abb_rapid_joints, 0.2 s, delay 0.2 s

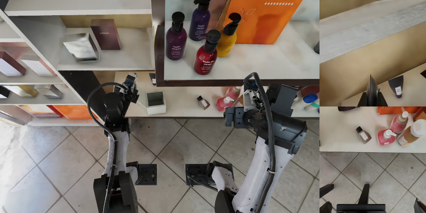R joints -21 64 92 -92 -9 -19, 196 -225 319, 47 0 -88, 1 -100 1, 92. L joints 10 67 32 26 25 19, 383 174 254, 96 -27 -13, -29 -92 -26, 11. Camera -21 49 920, 38 1 -92, 0 -100 -1
T_ROB_R: MoveAbsJ [-21.3,64.1,92.0,-91.7,-9.2,-19.2], vmax, fine, tool0;
T_ROB_R: g_MoveTo 91.8;
T_ROB_L: MoveAbsJ [9.8,66.6,32.4,25.7,25.5,18.7], vmax, fine, tool0;
T_ROB_L: g_MoveTo 10.8;

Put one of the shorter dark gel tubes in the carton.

T_ROB_L: MoveAbsJ [-11.9,65.3,31.2,21.5,-5.9,2.2], vmax, fine, tool0;
T_ROB_L: g_MoveTo 0.0;
